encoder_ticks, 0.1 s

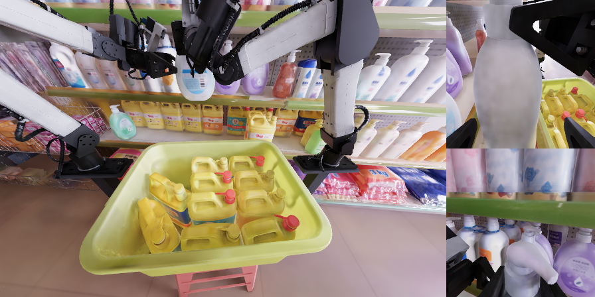R joints 86 118 93 59 70 -34, 193 71 535, 96 22 19, 22 -97 3, 36. L joints -31 71 49 2 65 17, 196 123 446, -13 -98 -14, -99 13 3, 94. Camera -326 -5 495, 79 -5 -61, -5 -100 2
3026,3395,3108,2720,2840,1663,36,1695,2857,2609,2072,2790,2236,94

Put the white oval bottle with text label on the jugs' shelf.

3026,3395,3108,2720,2840,1663,0,1624,2907,2652,2089,2683,2215,94
